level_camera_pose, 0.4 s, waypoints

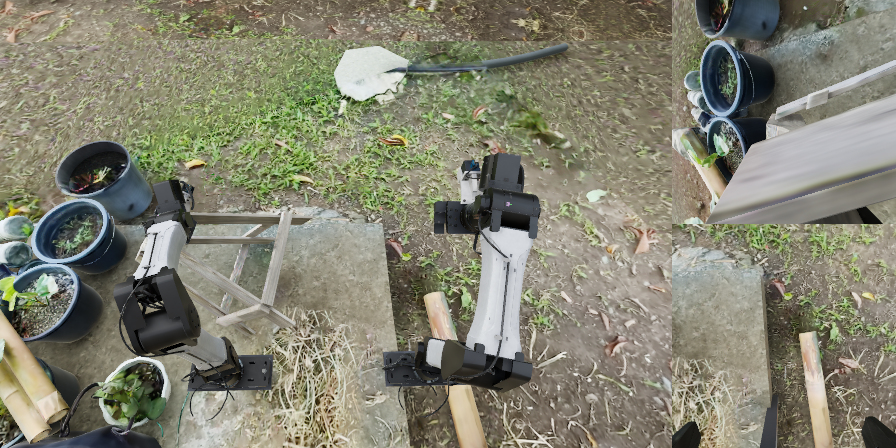R 272 676 383, 1 90 44, 100 0 -1, 95. L -466 846 456, -55 76 34, 79 61 -8, 57. Camera 1483, 0 88 48, 100 0 0
R568669346501590544600500499095 L384711364445576534579561492057

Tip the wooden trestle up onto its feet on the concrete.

L381703366438568539573568497017
